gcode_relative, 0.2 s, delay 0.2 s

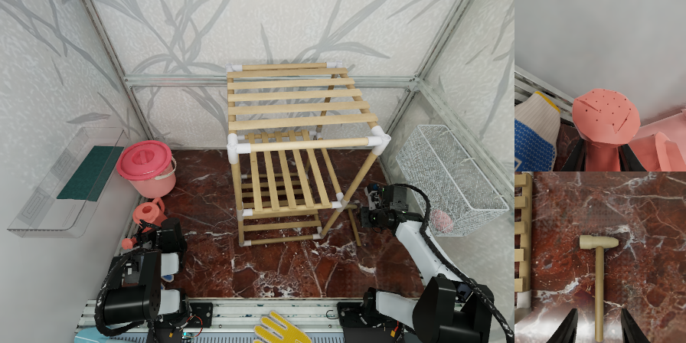R 301 -338 114, 53 1 -85, 1 -100 -1, 40. L 222 480 90, 28 92 -25, 61 3 79, 27. Camera -120 64 893, 63 -1 -78, 0 -100 1

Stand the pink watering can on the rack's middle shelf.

T1 G91 G1 X0.0 Y0.0 Z0.0 A0.0 B0.0 C0.0 S39.3
T2 G91 G1 X10.9 Y-15.7 Z13.8 A0.3 B-0.2 C-7.9 S0.0
